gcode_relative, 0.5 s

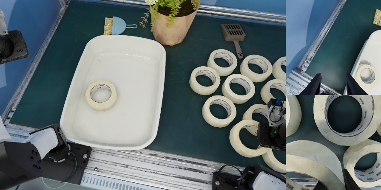R 150 -347 75, 16 -3 -99, 0 -100 3, 22. L 203 428 273, 49 27 -83, 50 -86 1, 42. Camera -117 -1 746, 47 9 -88, 19 -98 0

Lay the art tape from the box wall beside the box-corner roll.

T1 G91 G1 X0.1 Y-0.9 Z0.6 A-0.2 B-0.3 C-0.2 S0.0
T2 G91 G1 X0.3 Y0.2 Z0.1 A0.0 B0.3 C-0.1 S42.5
